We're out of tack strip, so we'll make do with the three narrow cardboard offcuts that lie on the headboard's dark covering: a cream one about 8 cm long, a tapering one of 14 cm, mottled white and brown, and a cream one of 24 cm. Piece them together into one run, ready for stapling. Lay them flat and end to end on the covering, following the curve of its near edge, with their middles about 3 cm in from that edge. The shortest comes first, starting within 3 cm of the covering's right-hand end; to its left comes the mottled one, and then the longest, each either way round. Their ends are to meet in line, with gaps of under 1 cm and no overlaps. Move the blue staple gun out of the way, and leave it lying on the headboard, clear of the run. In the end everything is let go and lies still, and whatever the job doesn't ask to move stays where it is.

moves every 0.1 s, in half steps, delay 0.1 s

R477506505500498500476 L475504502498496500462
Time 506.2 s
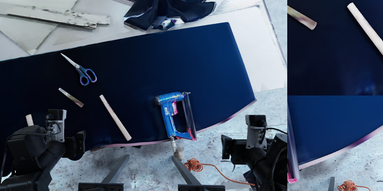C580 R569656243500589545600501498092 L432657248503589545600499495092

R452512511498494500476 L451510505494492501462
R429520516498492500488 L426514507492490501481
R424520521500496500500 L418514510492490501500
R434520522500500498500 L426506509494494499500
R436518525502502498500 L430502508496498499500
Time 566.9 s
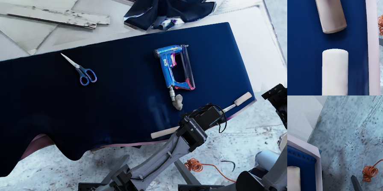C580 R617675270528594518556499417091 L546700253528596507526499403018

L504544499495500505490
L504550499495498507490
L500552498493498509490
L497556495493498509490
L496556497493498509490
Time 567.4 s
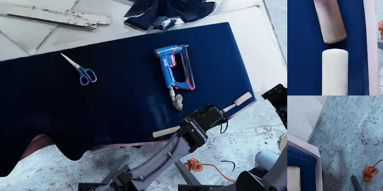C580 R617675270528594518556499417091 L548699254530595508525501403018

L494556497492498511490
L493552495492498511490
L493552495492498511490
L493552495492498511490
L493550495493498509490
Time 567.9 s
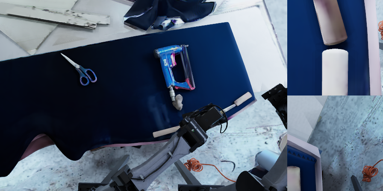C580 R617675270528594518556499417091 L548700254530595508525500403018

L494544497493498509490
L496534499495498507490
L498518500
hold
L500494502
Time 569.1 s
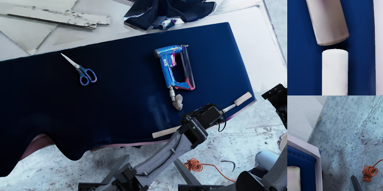C580 R617675270528594518556499417091 L547706253526596505526498403018

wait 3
L494500499
L490502499
L490502499
L490502497
L490500499
L490500499
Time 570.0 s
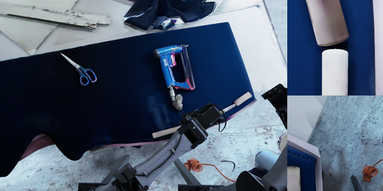C580 R617675270528594518556499417091 L547706253526596505526498403018

L490500499
L490500499
L492496499
L492496499
L494496499
L496496499
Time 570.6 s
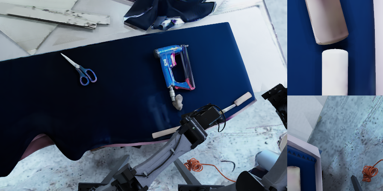C580 R617675270528594518556499417091 L547707253526596505526498403018

L496496499
L496496499
L496496499
L498496500
hold
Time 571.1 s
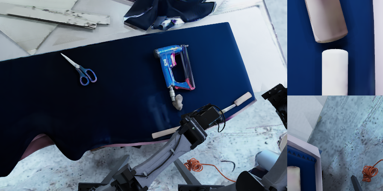C580 R617675270528594518556499417091 L547707253526596505526498403018

hold
L500496500
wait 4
L500496500500500500525
L500496500500500500525
L500496500500500498520
L504496503
L504496503
L504496503
L504452503
L502410502503500496500
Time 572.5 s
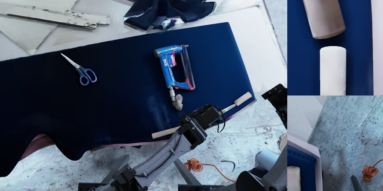C580 R617675270528594518556499417091 L546706252525597505526498403042

L501380504510500487500
L494404499510500487500
L466446485502500498540
L454434485503500496540
L465444493505500495530
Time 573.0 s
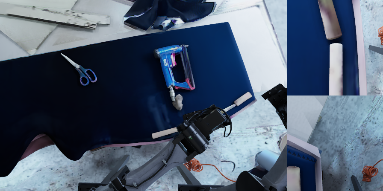C580 R617675270528594518556499417091 L546685252534593511526502403072

L478462501503500494511
L491494503500502498506
L497518504
L499520504
L501512506
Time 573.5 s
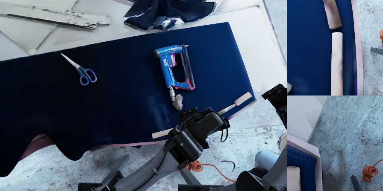C580 R617675270528594518556499417091 L542678251536592514526504403092

L503508507
L503508505
L506508501
L508508501
L508508499
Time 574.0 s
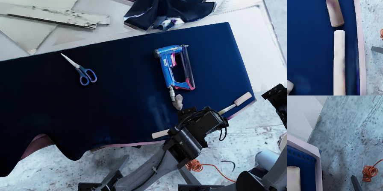C580 R617675270528594518556499417091 L541678252536592514526504403092

L508506501
L506506501
L506506501
L506506503
L506506503
L506506503
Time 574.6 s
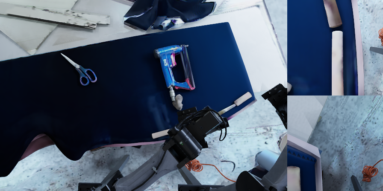C580 R617675270528594518556499417091 L542678251536592513525504403092

L504506503
L504504503
hold
hold
hold
